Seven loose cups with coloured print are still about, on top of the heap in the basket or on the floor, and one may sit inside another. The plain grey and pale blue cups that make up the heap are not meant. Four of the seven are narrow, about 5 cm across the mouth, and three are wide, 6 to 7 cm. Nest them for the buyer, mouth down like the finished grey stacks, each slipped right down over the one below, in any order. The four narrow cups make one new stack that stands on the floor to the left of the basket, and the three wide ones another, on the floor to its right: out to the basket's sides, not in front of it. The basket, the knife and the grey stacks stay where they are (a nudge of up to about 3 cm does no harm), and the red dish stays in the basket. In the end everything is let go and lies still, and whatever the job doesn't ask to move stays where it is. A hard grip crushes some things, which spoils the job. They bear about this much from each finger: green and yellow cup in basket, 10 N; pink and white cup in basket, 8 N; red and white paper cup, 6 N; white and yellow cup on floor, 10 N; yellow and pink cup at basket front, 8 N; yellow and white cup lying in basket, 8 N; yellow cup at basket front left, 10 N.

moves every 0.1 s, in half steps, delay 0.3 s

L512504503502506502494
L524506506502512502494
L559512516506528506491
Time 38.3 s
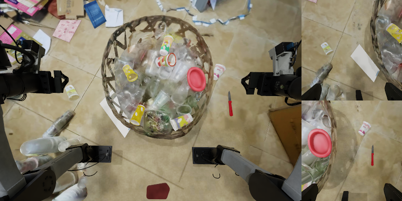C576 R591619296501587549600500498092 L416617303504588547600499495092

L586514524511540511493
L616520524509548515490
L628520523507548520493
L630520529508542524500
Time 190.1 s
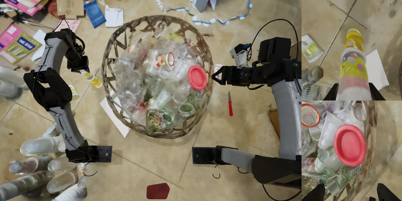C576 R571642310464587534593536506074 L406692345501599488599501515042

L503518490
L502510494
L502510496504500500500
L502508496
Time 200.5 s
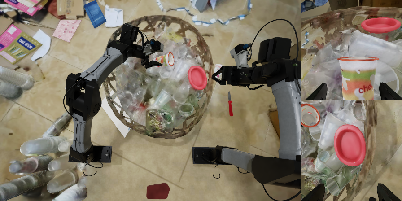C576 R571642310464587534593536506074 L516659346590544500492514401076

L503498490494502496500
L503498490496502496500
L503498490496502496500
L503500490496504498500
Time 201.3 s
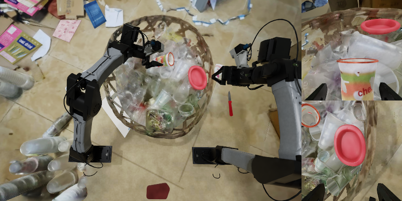C576 R571642310464587534593536506074 L516660345590544499493513401076

L509498491
L515500491
L515500491
L519504489
L519506491
L515510491
L515514491
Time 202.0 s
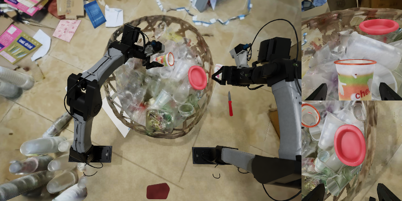C576 R571642310464587534593536506074 L517659345590543498492514401076

L518518493
L514518493
L516518495
L516516497
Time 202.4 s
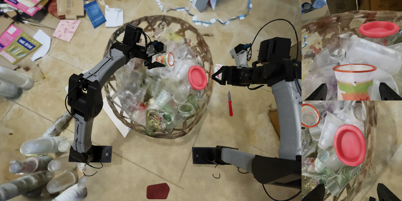C576 R571642310464587534593536506074 L519659344591542498491514401076

L514514497
L516512499
L518512501
L514510501
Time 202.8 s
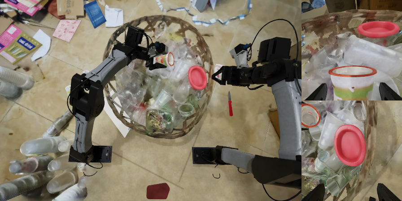C576 R571642310464587534593536506074 L521661343590543497491513401076

L512506501
L508500503
L506498506
L506498504
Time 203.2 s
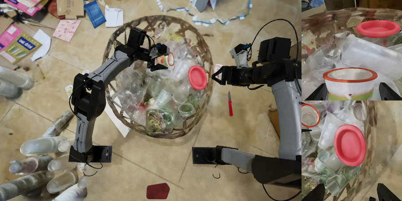C576 R571642310464587534593536506074 L522663343590543496490511401076

L504498506
L506498504
L506498504
L504498504
L504498504
L506498504
L506498504
L506498504
L506498504
L506498504
L506498504
L504498504
L504498502
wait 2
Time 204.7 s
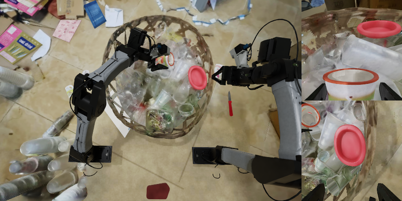C576 R571642310464587534593536506074 L523663343590543496491511401076

L500498502502500500494
L500498502502500500494
hold
hold
hold
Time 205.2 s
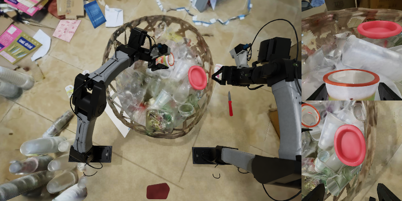C576 R571642310464587534593536506074 L523663343590543497491511401071

hold
L500500500500500500495
L500500500500500500495
hold
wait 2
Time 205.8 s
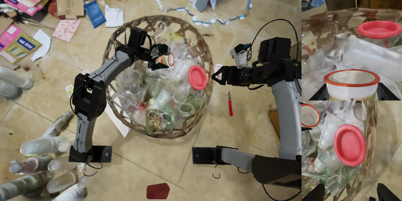C576 R571642310464587534593536506074 L523663343590543497491512401067

hold
L500500500500500500495
L500500500500500500495
hold
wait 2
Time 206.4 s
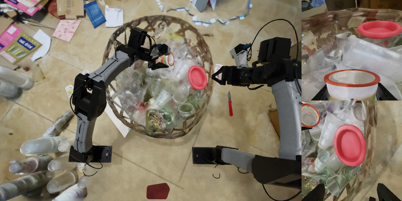C576 R571642310464587534593536506074 L523663343590543497491512401062

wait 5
L500500500500500500505
L500500500500500500505
hold
hold
hold
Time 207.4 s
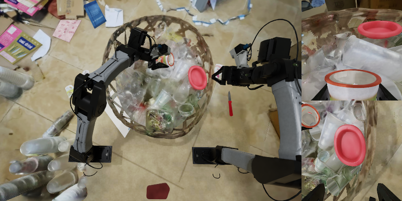C576 R571642310464587534593536506074 L523663343590543497491512401066

hold
L500500500500500500494
L500500500500500500494
hold
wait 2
